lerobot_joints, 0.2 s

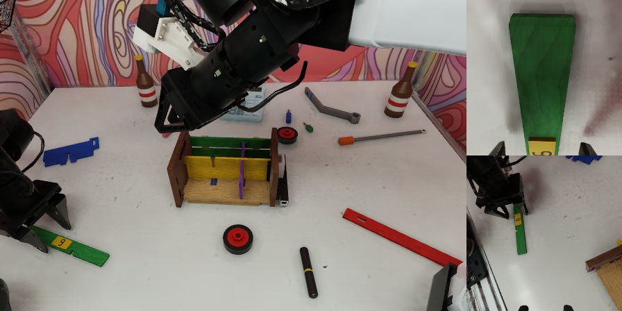R joints 56 85 83 -43 -13 7, 202 58 255, 20 69 -69, 84 -49 -25, 21. L joints 9 80 41 -56 9 -59, 179 304 24, -8 -19 -98, 93 -36 0, 49. Camera -127 -34 495, 74 2 -68, 0 -100 -3
{"right_j1.pos": 55.8, "right_j2.pos": 85.2, "right_j3.pos": 83.0, "right_j4.pos": -42.6, "right_j5.pos": -13.2, "right_j6.pos": 7.2, "right_grip.pos": 22, "left_j1.pos": 9.3, "left_j2.pos": 80.2, "left_j3.pos": 40.8, "left_j4.pos": -56.3, "left_j5.pos": 9.3, "left_j6.pos": -58.8, "left_grip.pos": 51}

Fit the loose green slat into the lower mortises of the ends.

{"right_j1.pos": 55.8, "right_j2.pos": 85.2, "right_j3.pos": 83.0, "right_j4.pos": -42.7, "right_j5.pos": -13.2, "right_j6.pos": 7.2, "right_grip.pos": 23, "left_j1.pos": 8.3, "left_j2.pos": 81.0, "left_j3.pos": 38.3, "left_j4.pos": -52.6, "left_j5.pos": 9.1, "left_j6.pos": -60.5, "left_grip.pos": 53}
